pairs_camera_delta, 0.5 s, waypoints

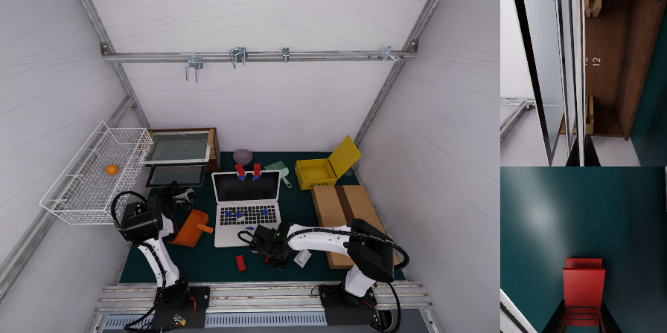R 109 387 819, 1 67 75, 30 -71 63, 26. L -360 80 959, -2 -77 64, 0 64 77, 5. Camera 890, 0 -66 -75

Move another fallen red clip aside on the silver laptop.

R: position x=-1 y=+0 z=+1 rotation rx=+0.1 ry=-0.1 rz=+0.1 grip=+22 | L: position x=+0 y=+0 z=+1 rotation rx=+0.3 ry=+0.0 rz=+0.3 grip=-4
